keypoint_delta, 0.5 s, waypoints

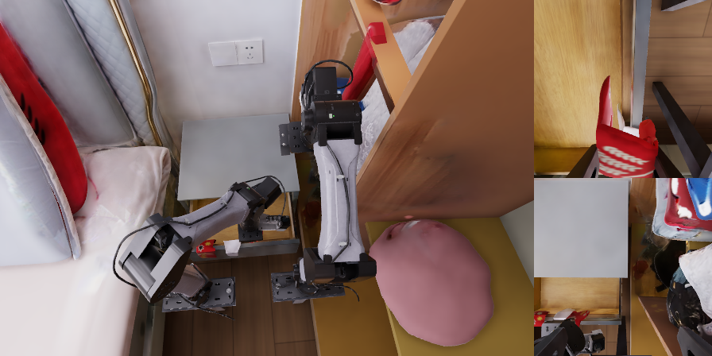R 87 569 399, -5 89 45, 100 1 9, 92. L -63 853 265, -2 100 -1, 8 -1 -100, 41. Camera 903, -1 88 47, 100 2 0

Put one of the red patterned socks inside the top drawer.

R500500500 L495501555501501542508500460
